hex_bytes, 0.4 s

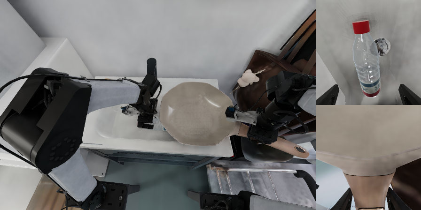R 331 468 155, 12 99 -7, 54 -1 84, 52. L -53 561 269, 15 99 7, 15 -9 98, 95. Camera 560, -3 85 52, 100 4 0

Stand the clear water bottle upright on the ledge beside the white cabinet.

8157F28058077F17FFE1D7FE7FA8458037F5813000
